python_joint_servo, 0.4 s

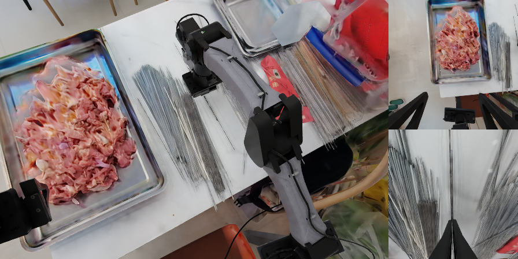R joints 11 148 140 -80 1 4, 492 -133 37, 2 -1 -100, 13 -99 1, 4. L joints 13 77 98 -84 6 10, 276 278 306, 46 1 -89, 2 -100 0, 92. Camera 154 12 751, 31 -11 -94, -32 -95 1
right.servo_j([0.199, 2.587, 2.450, -1.403, 0.024, 0.065])
right.gripper.move(0.004)
left.servo_j([0.224, 1.342, 1.711, -1.462, 0.101, 0.179])
left.gripper.move(0.092)

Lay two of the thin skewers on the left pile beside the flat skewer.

right.servo_j([0.302, 2.415, 2.330, -1.394, 0.029, 0.197])
right.gripper.move(0.000)
